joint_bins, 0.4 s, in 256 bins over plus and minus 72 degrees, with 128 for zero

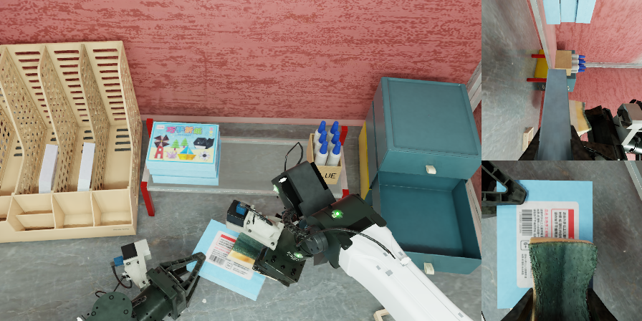R joints 31 95 86 -59 -17 -33, 304 -68 181, 16 41 -90, 92 -39 -1, 48. L joints -40 89 18 68 2 -90, 298 48 156, 74 -67 -6, 5 -4 100, 25. Camera -22 -14 925, 58 -1 -82, 2 -100 2

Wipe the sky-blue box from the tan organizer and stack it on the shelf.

136 148 153 122 131 134 114 126 130 130 129 127 128 0
